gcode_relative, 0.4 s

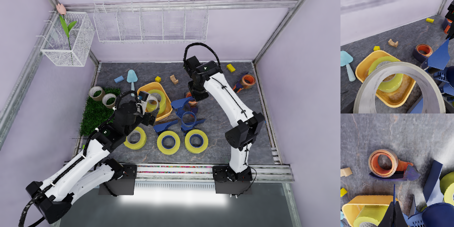R 371 -109 179, 16 -2 -99, -92 -36 -14, 3. L 288 120 229, 76 -39 -52, -47 -88 -1, 87. Camera 0 0 851, 38 3 -93, 2 -100 -3

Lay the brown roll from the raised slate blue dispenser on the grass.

T1 G91 G1 X0.0 Y0.0 Z0.0 A-0.1 B0.0 C0.0 S0.0
T2 G91 G1 X8.7 Y45.2 Z-5.5 A0.1 B1.1 C4.6 S46.1
